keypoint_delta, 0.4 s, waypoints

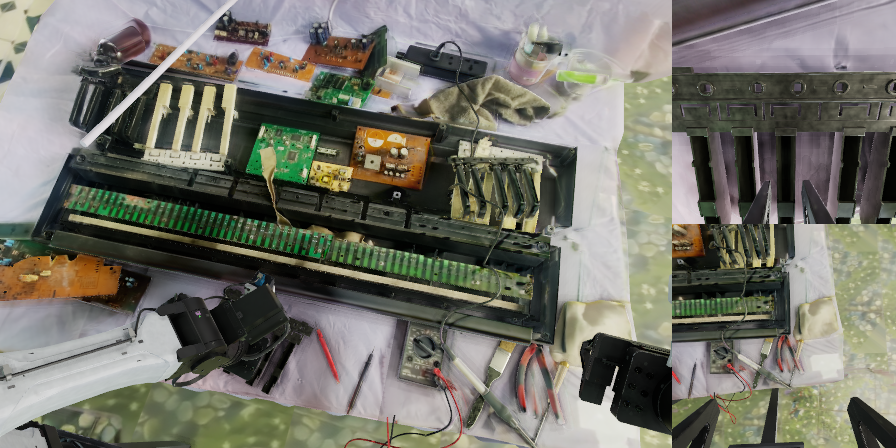R 308 508 68, 13 88 46, 97 -1 -26, 95. L -152 798 133, 4 99 14, 90 2 -44, 24. Camera 828, 0 92 40, 100 0 0

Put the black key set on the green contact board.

L501509506501498503510500499
